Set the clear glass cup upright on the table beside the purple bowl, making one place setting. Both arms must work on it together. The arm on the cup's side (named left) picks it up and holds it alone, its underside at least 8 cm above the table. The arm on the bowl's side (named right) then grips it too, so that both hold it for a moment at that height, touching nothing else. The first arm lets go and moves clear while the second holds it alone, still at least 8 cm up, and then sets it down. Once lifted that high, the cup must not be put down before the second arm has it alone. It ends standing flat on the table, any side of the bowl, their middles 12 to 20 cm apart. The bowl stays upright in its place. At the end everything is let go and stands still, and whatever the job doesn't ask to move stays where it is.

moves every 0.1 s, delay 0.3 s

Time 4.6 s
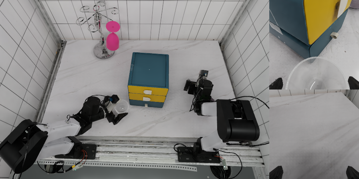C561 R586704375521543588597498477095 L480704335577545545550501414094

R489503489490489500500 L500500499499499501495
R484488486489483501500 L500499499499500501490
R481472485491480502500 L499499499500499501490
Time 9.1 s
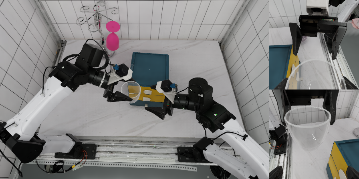C561 R509648323407525528528499596095 L494639323588545485483500402075

R476489504503499502500
R482493501502499501500
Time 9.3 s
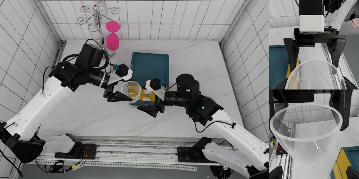C561 R501650325406527521522501598095 L494639323588545485483500402075

R490496502
R494494502
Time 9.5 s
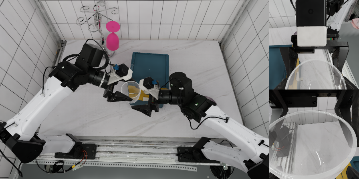C561 R496650325405527518519501598095 L494639323588545485483500402075

R496492504
R497492503
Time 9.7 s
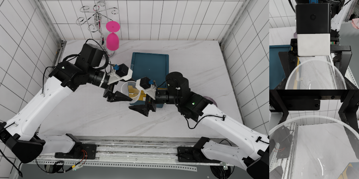C561 R493650325405527517518501598095 L494639323588545485483500402075

R497493503
R497493503
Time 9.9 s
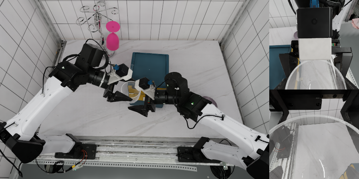C561 R493650325405527517518501598095 L494639323588545485483500402075

R497494503
R498497502
hold
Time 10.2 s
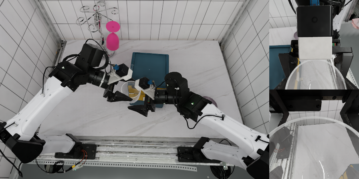C561 R493649325405526517518501598095 L494639323588545485483500402075

hold
hold
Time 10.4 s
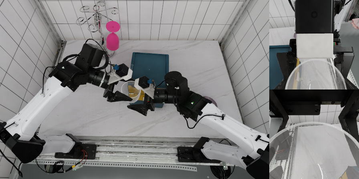C561 R492648326405526518518500598095 L494639323588545485483500402075

R500500499499500499495
R500499498499500499495
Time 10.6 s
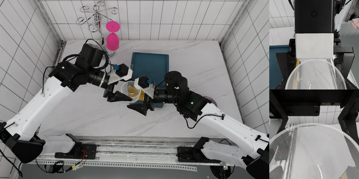C561 R492648326405526518519499598095 L494639323588545485483500402075

R500499498499500499490
R500500498499500499490
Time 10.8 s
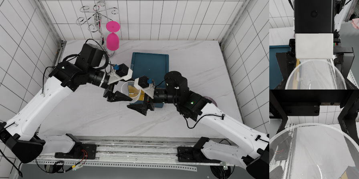C561 R492648326405526518519499598094 L494639323588545485483500402075

R501502498499500499490
R501503498499500499490
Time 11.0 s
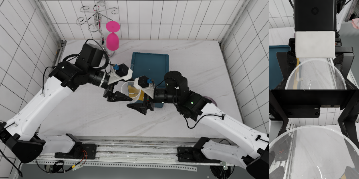C561 R492647326405525518519499598089 L494639323588545485483500402075

R502503499499500499490
R502503499499500499490
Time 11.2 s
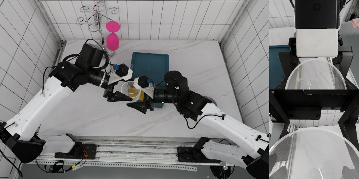C561 R492647326405525518518499598081 L494639323588545485483500402075

R502503499499500499490
R502503499499500499490
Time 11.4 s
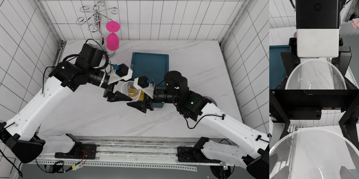C561 R492647325405525518518499598074 L494639323588545485483500402075

R502503499499500499495
R502503499499500499495
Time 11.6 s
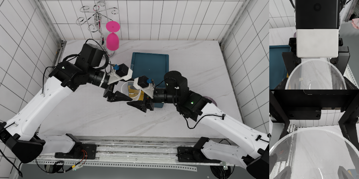C561 R492647326405525518519499598070 L494639323588545485483500402075

R502503499499500499495
R501503499499500499505
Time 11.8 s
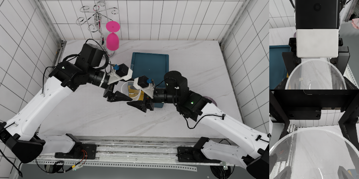C561 R492647326405525518519499598070 L494639323588545485483500402075

R501503499
R501503499
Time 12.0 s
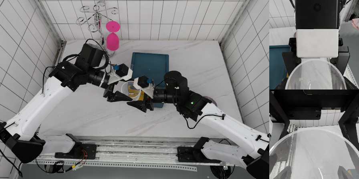C561 R492647325405525518519499598070 L494639323588545485483500402075

R501503499
R501503499
R501503499
R501503499
R501503499
R501503499
R500502500
R500502500
R500502500
R500502500
R500502500
R500502500 L499500500500500500520
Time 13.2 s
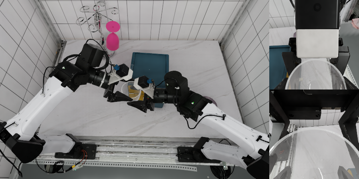C561 R492647325405525518519499598070 L495639323588545484483500402075

R500502500 L499499500500500500520
L499500500500500500513
R497487502504500504500 L499502499
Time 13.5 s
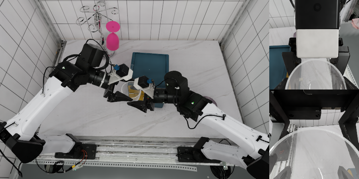C561 R492647325405526518519500598070 L495639323588545485483500402078

R496483503505500505500 L488503491497504502500
R496483503505500505500 L476502483494507503500
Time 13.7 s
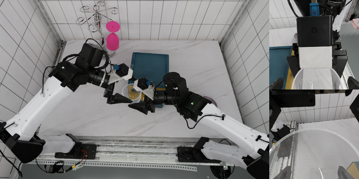C561 R493651324406531517519503598070 L495638323588545485482501402093

R496484504505500505500 L458493489493501503500
R497485503504500505500 L447487496492495503500
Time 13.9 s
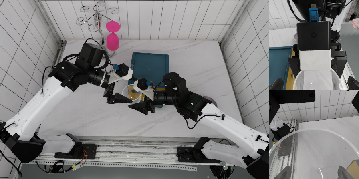C561 R493652324406531517519503598070 L495638323588545485482502402093

R505489506503500503500 L443486506493483504500
R514494509501499501500 L445487508493476504500
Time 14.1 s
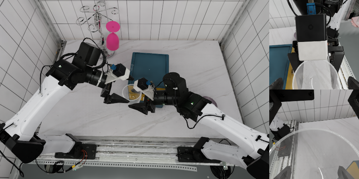C561 R493651324406530517519503598070 L491637323587546485482502402093

R529497520500504500500 L457489506495479502500
R541498528499507499500 L465487506498483501500
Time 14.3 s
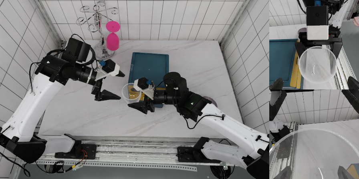C561 R492649325406528518519501598070 L482634327588547491489503401093

R555499533499513499500 L480493503498491501500
R562499534499516499500 L490501500496496501500
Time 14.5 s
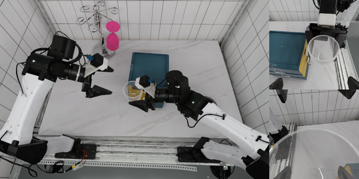C561 R495648328406527520521501598070 L473631330588548503502502400093

R567502532499519499500 L498506496494499501500
R569506529498520499500 L499506496494500501500
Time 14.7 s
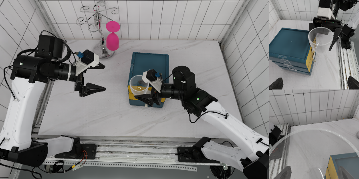C561 R502648335407526527528501596070 L468627332587547512511505401093

R571513523497521499500 L499506497495500501500
R572519519496523499500 L499506497495500501500
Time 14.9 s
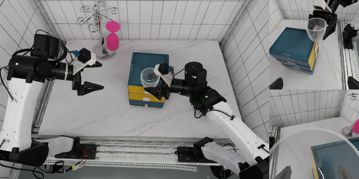C561 R514646342412525540541499591070 L467627332587547514513505401093

R572524511495523499500 L499505499496500500500
R573525507495524500500 L500504500497499500500
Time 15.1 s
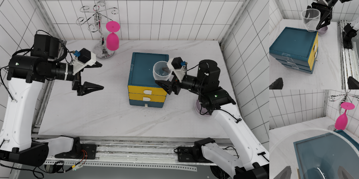C561 R526644349418523553554497584070 L467627332587547514513505401093

R573526501496524500500 L500503500
R572528497496524500500
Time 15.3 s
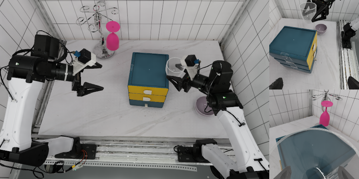C561 R540644353428522565567497575070 L467627331587548513513503401093

R570530490497524500500 L500502500
R569532486497523501500
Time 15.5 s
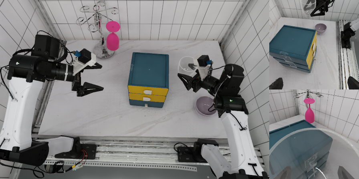C561 R554646355440522577578496562070 L467628331587548512513502401093

R566534480498522501500
R564534477499522500500
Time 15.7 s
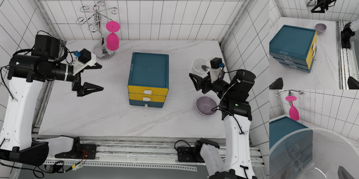C561 R568648354454522586587496548070 L467628331587548512513501401093

R560536471500520499500
R557537468501519498500
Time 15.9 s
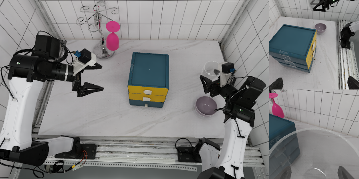C561 R581652352469523592594496533070 L467628331587548512513501401093

R552541464502517496500
R548543462502516495500
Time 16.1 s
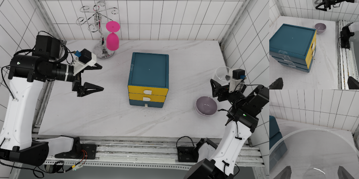C561 R593657347484523596598496517070 L467628331587549512514500401093

R541548461502513493500
R537551461502511492500
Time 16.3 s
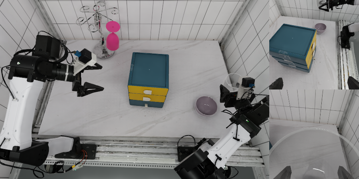C561 R605662341499523597600494502070 L467628332587548512514500401093

R531560464501506492500
R526567466500503492500
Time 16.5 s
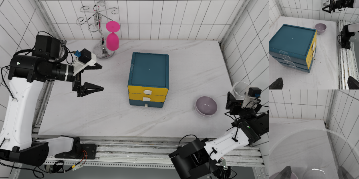C561 R614668334513522597599490489070 L467628332587548512514501401093

R516566475500500495500
R508562483500499497500
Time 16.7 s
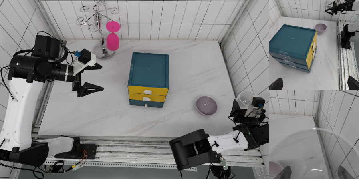C561 R622676326524521595597487479070 L467628331587548513514501401093

R497548492501497499500
R492539497502497502500
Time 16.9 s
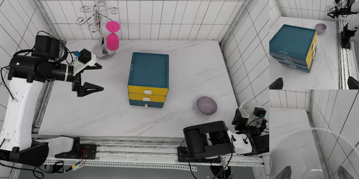C561 R629688320529523593596488473070 L467628331587548513514501401093

R487528499503497504500
R483523501503497507500
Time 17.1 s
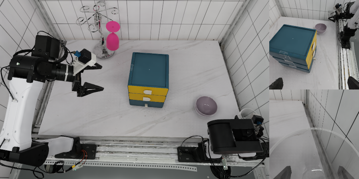C561 R631699317530525592595490471070 L467628331587548513514501401093

R480517502503497509500
R478515502503497511500
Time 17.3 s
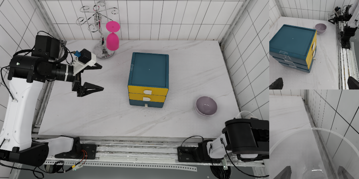C561 R632706316530526592595490471070 L467628331587548513514501401093

R478512502503497511500
R478509502503497510500
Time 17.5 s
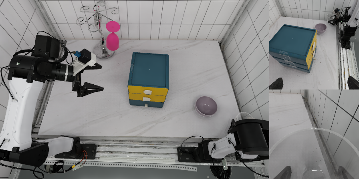C561 R632709316530526592595490471070 L467628331587548513514501401093

R479507502503497510500
R479507502503497509500
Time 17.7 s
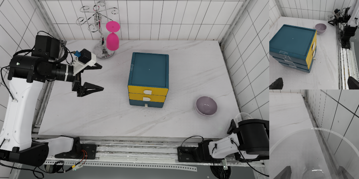C561 R632710316530526592595491471070 L467628331587548513514501401093

R479507502503497510500
R479507502503497510500
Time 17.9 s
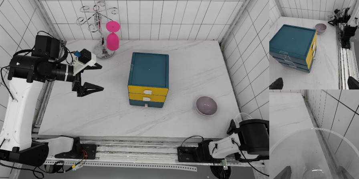C561 R632710316530527592595492471070 L467628331587548513514501401093

R481506502503498509500
R486505501503498507500
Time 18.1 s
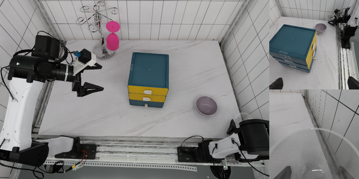C561 R632710316530527592595492471070 L467628331587548513514501401093

R492503501502499504500
R497501500
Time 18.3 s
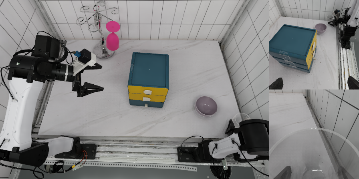C561 R630711316528526592596495472070 L467628331587548513514501401093

hold
hold
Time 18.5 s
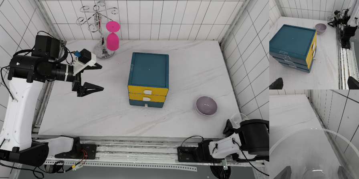C561 R627712317526525593596498474070 L467628331587548513514501401093

hold
hold
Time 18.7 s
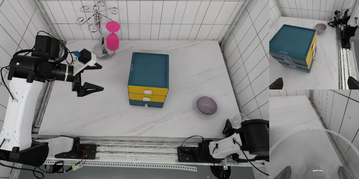C561 R627712317525525594597499474070 L467628331587548513514501401093

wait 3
R501501499
hold
hold
R500501499499501501524
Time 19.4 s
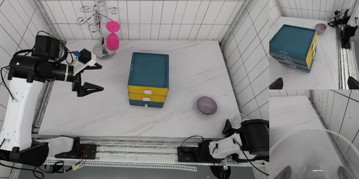C561 R627711317525525594597499474070 L467628331587548513514501401093

R500501499499500501524
R501500499499500501516
R502499499
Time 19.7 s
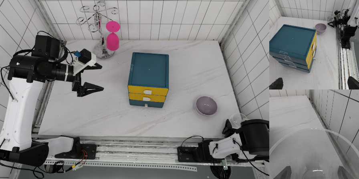C561 R626712317525525594597500474074 L467628331587548513514501401093

R495499499500498502500
R487498498501497505500
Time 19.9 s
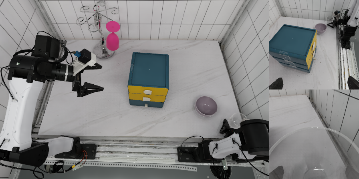C561 R626712317525526593596502473093 L467628331587548513514501401093

R483491495501497506500
R482482493503496506500
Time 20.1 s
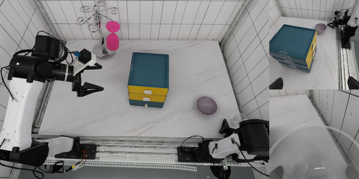C561 R626712316525526593596503473093 L467628331587548513514501401093

R485474492503497505500
R485472492503497505500
